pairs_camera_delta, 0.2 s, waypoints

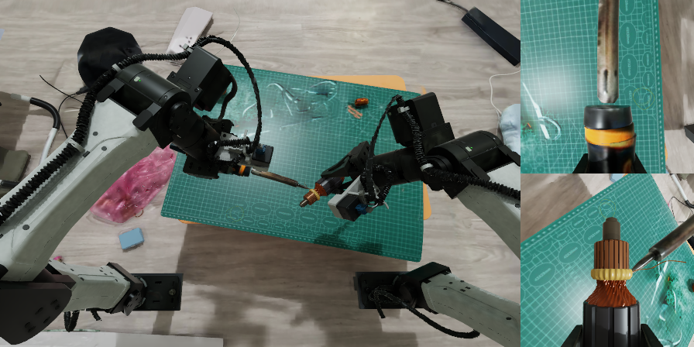R 143 16 562, -67 21 71, -54 -80 -27, 37. L -59 -17 549, 35 32 88, -24 94 -25, 24. Camera 729, 1 -32 -95

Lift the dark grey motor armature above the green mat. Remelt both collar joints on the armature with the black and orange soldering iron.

R: position x=+3 y=-2 z=+0 rotation rx=-0.3 ry=-0.1 rz=+0.9 grip=-37 | L: position x=-5 y=-3 z=-1 rotation rx=-0.5 ry=+0.7 rz=+0.6 grip=-24
